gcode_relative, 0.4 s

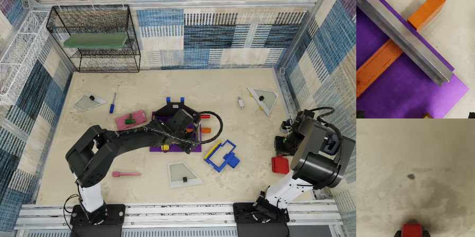R 238 -443 16, 0 0 -100, -19 -98 0, 16. L 290 -41 60, 30 -40 -87, -74 -67 6, 85. Camera -102 -11 898, 51 1 -86, -1 -100 -2

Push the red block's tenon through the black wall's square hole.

T1 G91 G1 X4.4 Y3.9 Z21.2 A0.4 B-1.0 C-0.7 S0.0
T2 G91 G1 X-6.9 Y-12.3 Z17.8 A-11.4 B1.1 C11.2 S85.3
